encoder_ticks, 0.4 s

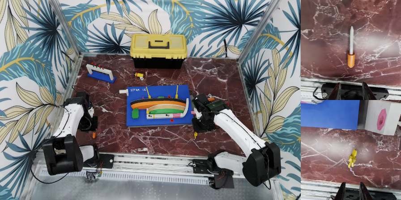R joints 26 67 50 -71 1 17, 161 -226 103, 2 1 -100, 17 -99 -1, 19. L joints 11 66 43 -72 0 2, 136 331 75, -11 -1 -99, 14 -99 -1, 31. Camera -179 10 979, 50 2 -87, 5 -100 1
2348,2806,2616,1244,2058,2238,19,2168,2798,2532,1227,2043,2073,31

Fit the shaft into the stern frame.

2348,2806,2615,1243,2060,2239,20,2173,2806,2483,1285,2042,2084,30
